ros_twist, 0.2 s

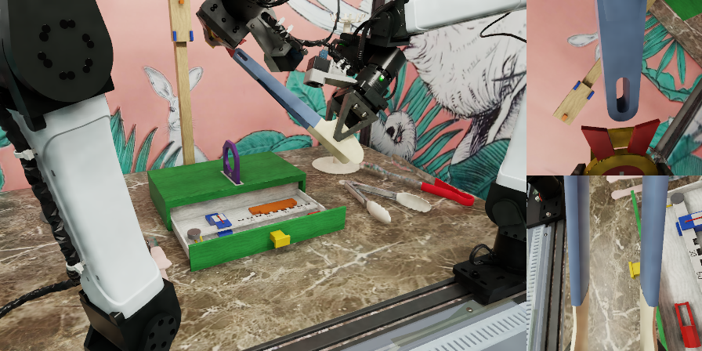R 228 -88 216, -17 72 -67, 94 -9 -34, 39. L 281 95 391, 90 4 -43, -31 74 -59, 43. Camera -320 291 410, 84 -37 -38, -40 -91 0

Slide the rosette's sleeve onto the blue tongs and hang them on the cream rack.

right_twist: {linear: {x: 0.000, y: 0.000, z: 0.000}, angular: {x: 0.00, y: 0.00, z: 0.00}}
right_gripper: {position: 0.000}
left_twist: {linear: {x: -0.004, y: -0.011, z: -0.020}, angular: {x: -0.05, y: 0.03, z: 0.07}}
left_gripper: {position: 0.000}
